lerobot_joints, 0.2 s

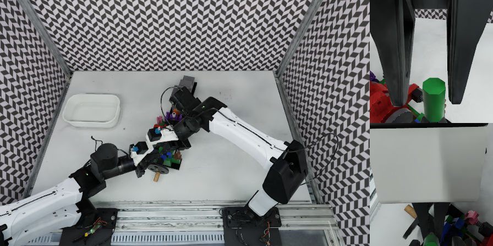R joints 44 93 84 -57 -39 -63, 193 28 212, -21 67 -71, 91 40 10, 24. L joints -45 50 18 17 18 12, 185 45 171, 41 -88 -25, -91 -40 -9, 5. Camera -119 -39 880, 52 -1 -85, -1 -100 1
{"right_j1.pos": 43.9, "right_j2.pos": 92.8, "right_j3.pos": 84.1, "right_j4.pos": -56.8, "right_j5.pos": -38.7, "right_j6.pos": -63.4, "right_grip.pos": 23, "left_j1.pos": -45.3, "left_j2.pos": 50.0, "left_j3.pos": 17.5, "left_j4.pos": 16.6, "left_j5.pos": 18.4, "left_j6.pos": 11.5, "left_grip.pos": 5}

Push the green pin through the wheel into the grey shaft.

{"right_j1.pos": 44.1, "right_j2.pos": 92.0, "right_j3.pos": 83.3, "right_j4.pos": -56.4, "right_j5.pos": -38.8, "right_j6.pos": -63.2, "right_grip.pos": 23, "left_j1.pos": -45.3, "left_j2.pos": 50.0, "left_j3.pos": 17.5, "left_j4.pos": 16.6, "left_j5.pos": 18.4, "left_j6.pos": 11.5, "left_grip.pos": 0}
